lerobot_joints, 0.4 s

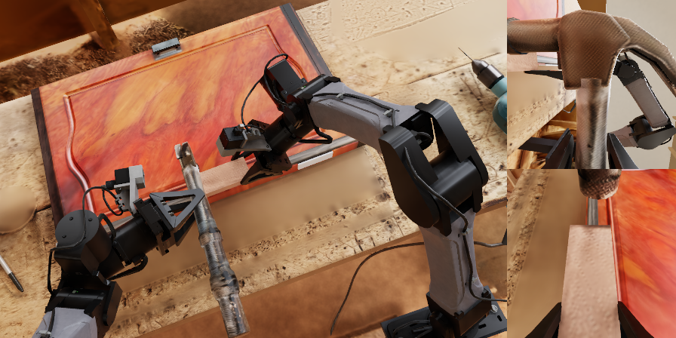R joints 18 120 87 -41 -47 -69, 382 -44 79, -5 76 -64, 100 6 -1, 48. L joints -23 79 33 35 47 -79, 293 48 201, 33 -93 -15, 1 -16 99, 33. Camera -1 -5 858, 43 -7 -90, -30 -95 -7
{"right_j1.pos": 17.8, "right_j2.pos": 120.3, "right_j3.pos": 86.9, "right_j4.pos": -40.9, "right_j5.pos": -47.3, "right_j6.pos": -68.8, "right_grip.pos": 52, "left_j1.pos": -22.6, "left_j2.pos": 78.8, "left_j3.pos": 32.9, "left_j4.pos": 34.7, "left_j5.pos": 47.4, "left_j6.pos": -79.1, "left_grip.pos": 36}

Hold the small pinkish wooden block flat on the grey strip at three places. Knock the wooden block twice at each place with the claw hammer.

{"right_j1.pos": 17.8, "right_j2.pos": 121.5, "right_j3.pos": 86.0, "right_j4.pos": -39.0, "right_j5.pos": -47.4, "right_j6.pos": -68.4, "right_grip.pos": 5, "left_j1.pos": -23.8, "left_j2.pos": 81.4, "left_j3.pos": 32.2, "left_j4.pos": 37.8, "left_j5.pos": 46.2, "left_j6.pos": -79.5, "left_grip.pos": 0}
